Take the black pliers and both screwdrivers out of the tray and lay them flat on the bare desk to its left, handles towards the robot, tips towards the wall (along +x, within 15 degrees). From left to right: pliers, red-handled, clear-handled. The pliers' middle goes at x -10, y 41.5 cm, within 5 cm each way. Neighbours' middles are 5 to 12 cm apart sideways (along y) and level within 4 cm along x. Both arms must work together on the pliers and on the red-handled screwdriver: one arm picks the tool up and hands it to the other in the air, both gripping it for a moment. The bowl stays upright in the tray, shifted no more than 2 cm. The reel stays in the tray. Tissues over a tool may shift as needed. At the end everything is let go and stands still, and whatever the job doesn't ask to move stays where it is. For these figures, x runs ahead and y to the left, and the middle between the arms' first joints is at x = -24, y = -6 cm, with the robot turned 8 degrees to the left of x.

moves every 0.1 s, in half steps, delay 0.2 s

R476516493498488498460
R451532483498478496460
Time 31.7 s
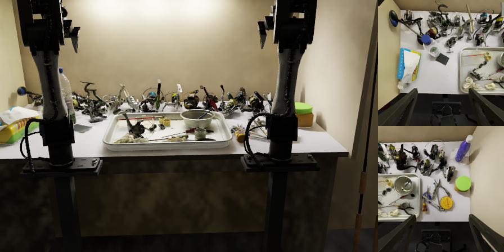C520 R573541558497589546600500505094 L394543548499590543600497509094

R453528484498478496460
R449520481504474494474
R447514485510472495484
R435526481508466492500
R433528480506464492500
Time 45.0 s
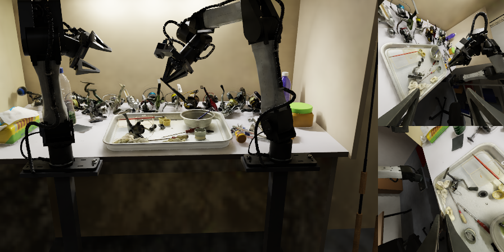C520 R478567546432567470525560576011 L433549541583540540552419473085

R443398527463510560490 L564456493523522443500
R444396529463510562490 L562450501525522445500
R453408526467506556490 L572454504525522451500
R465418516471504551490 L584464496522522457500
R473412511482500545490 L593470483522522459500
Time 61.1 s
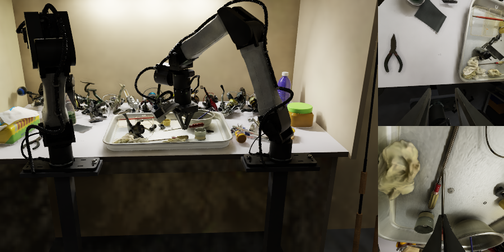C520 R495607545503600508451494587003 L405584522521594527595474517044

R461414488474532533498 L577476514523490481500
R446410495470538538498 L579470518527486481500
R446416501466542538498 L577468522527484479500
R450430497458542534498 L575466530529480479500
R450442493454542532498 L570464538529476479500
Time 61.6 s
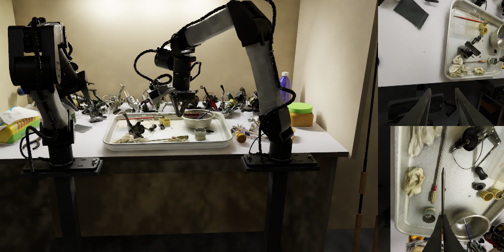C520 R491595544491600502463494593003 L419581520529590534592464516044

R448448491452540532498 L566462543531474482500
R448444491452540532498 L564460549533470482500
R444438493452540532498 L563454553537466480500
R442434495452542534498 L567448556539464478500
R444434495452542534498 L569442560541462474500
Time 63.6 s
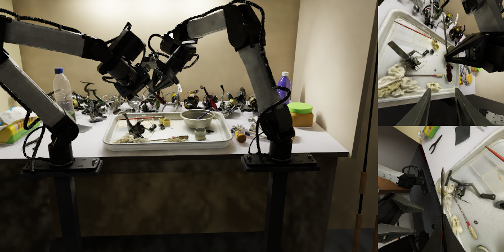C520 R467577545436566461528567568003 L465573529537562569574436518044

R484444507503502522498 L526480533517500489500
R484444507503500522498 L524482533517500489500
R488450505503500520498 L527480529515502489500
R492454504503500516498 L525478523515502489500
R494460502505500512498 L523474521515502487500
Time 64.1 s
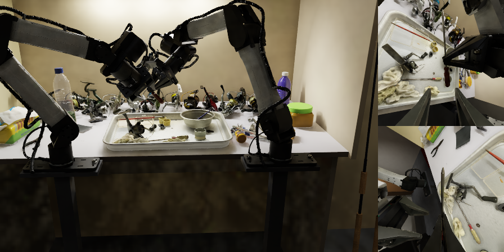C520 R465575546433563461527570567003 L467574532536561570574435518044

R496470500504500508498 L521472519515502487500
R498484500 L519474517515502489500
L519474517515500489500
R498504502 L517474517515500489500
R500504502 L517474517513500489500
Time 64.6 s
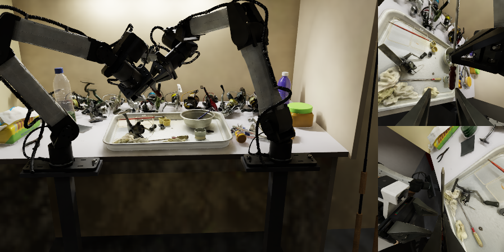C520 R464570546429559462522571567003 L467574533537560570573434518044

R500504502 L515476515513500491500
R500504502 L511478513511498491500
R500504502 L507484510506498494500
R500504502 L502488506504498496500
L500492504
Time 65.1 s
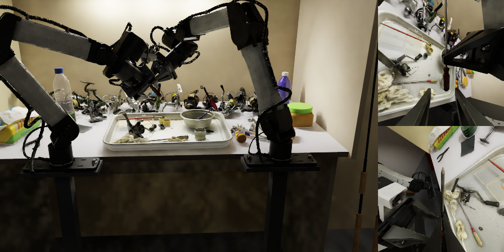C520 R464570546429559462522571567003 L470572534540556572571431514044

L498494504
L498496502
R500504502
R500504502
R500504502
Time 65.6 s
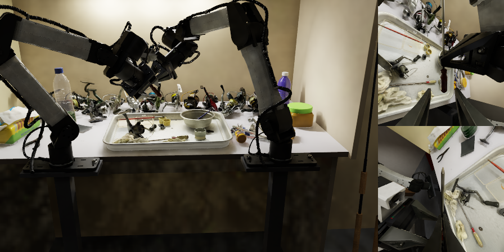C520 R464569546429559462522570567003 L470572535540555573570430513044

R500506500
R500506500
R500508500
R502508500
R500508500
R500506500
R500506500
R502506500
R502506500 L506502508
R500506500 L513506517
R500506500 L519512525
R500506500 L527514527
R500506500 L527504521
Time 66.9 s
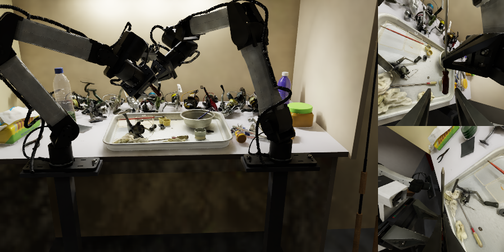C520 R464569546428559462522570568003 L469573536539555574571431515044

R500506500 L525498513502506494500
R500504498 L524494505500506494500
R500504498 L522494501500506494500
R500504498 L518496501498506496460
R500504498 L518496499500506494460
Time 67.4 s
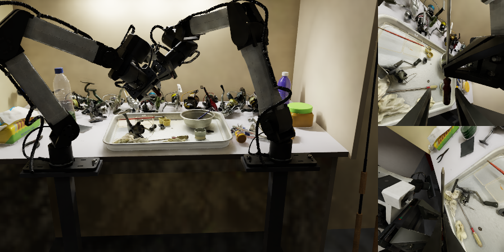C520 R464569546428559462522570568003 L470575540537555575571432515044

R500504498 L516496499500506496478
R502504498 L512502499498506500488
R502504498 L510502499498504500488
L510502497498504500488
L508502496
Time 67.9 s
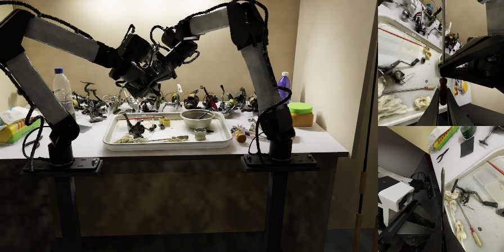C520 R464569546429559463522570568003 L472574540538554575570430515013

L506500496
R500502498500500500523 L504500498
R500502498500500500523 L504500498
R500502498500500500516
R500502498 L496494502
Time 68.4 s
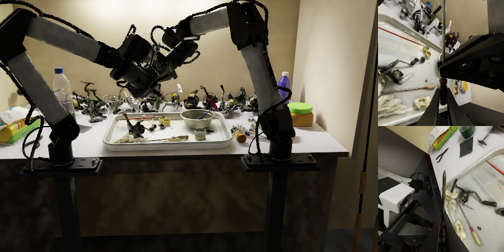C520 R464570547429559463523570568016 L473575540539555574571431514013

L496492502
L494494502
R518488507504496500500 L466502498496500506490
R535478516506494498500 L436512493489504513490
R533476512508494498500 L438514489489506515490
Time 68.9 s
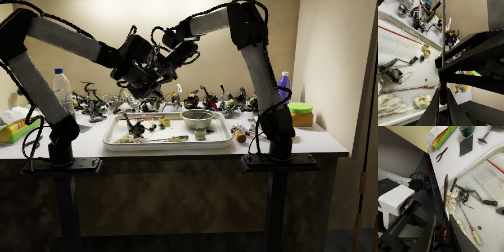C520 R465570546429559462523570567024 L473575540540556573571431514013

R530486510514490497500 L427530478485510523490
R524504497518486495500 L424550468476514531490
R520512491524482491500 L408558467472516535490
R519516489528480491500 L400562463470518536490
R521520489529480489500 L402562457468520536490
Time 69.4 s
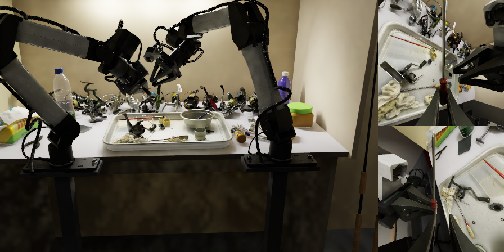C520 R469570548431562463521566572024 L462573540538561570575436515013

R521524483529478487500 L406564451468522536490
R521526477529478487500 L409562449466524536490
R523524475529478487500 L411558449466526534490
R523518477529478487500 L413554449466526532490
R521508481532476492500 L417546450468526530490
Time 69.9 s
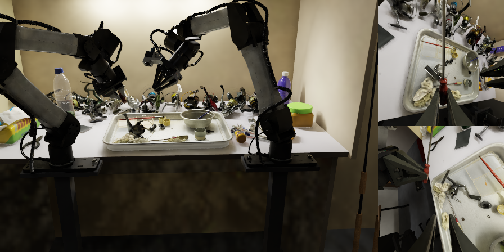C520 R471577547439572466518554582024 L442579538527575560586453519013

R519502483534476492500 L420538450468528528490
R519500483536476494500 L422536450469528526490
R519496485536476494500 L424538450469528526490
R517494489538476496500 L425542448467528524490
R514494493538478498500 L427542448467528524490
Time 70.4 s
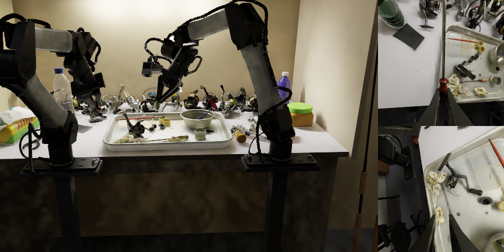C520 R475585543451581468512543590024 L422585535515587547595474519013

R512496493538478498500 L426540454467526524490
R512496495538478498500 L428540456469526522490
R510496499538476498500 L426540460469524524490
R506488502532482500500 L450530463475520517490
R506488502532482500500 L454538464475520515490
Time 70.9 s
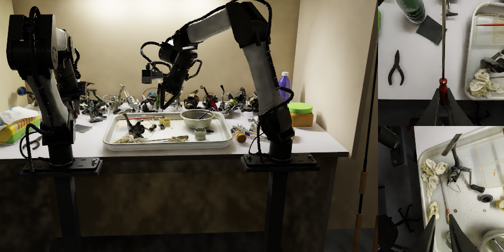C520 R478590540459588475503529596024 L405591531503595532599492513013

R506490500534482500500 L448546461477516515490
R508494496536478498500 L434560459473514517490
R504486500530482502500 L452554463477512513490
R504498506532482502500 L468570462478512507490
R504512508532482500500 L476580461480510503490
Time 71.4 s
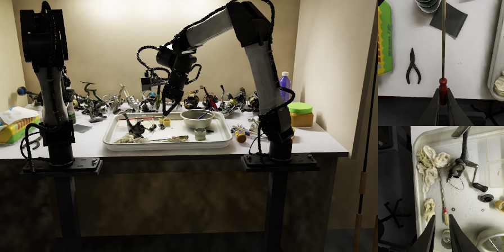C520 R480595538466592482494517598024 L393596528496597523600503506013

R504520504532482498500 L476590459478506501490
R498508506530484500500 L484576463480504501490
R495506512526486503500 L496558470482504497490
R493506516524490505500 L506546470482502495490
R495508514522490505500 L510542464478500493490
